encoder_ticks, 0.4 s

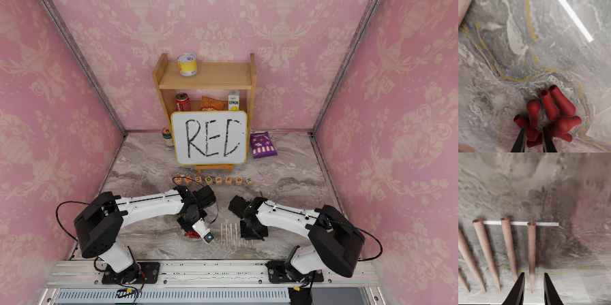R joints 50 81 40 -52 0 49, 125 -157 23, -3 -3 -100, 3 -100 3, 20. L joints -53 97 59 -52 0 83, 168 81 34, 0 0 -100, -69 73 0, 18. Camera -122 -64 874, 63 0 -78, -1 -100 -1
2617,2969,2508,1460,2053,2603,20,1444,3150,2714,1458,2048,2997,18

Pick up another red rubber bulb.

2616,2948,2503,1461,2055,2595,21,1435,3162,2716,1463,2047,2983,17
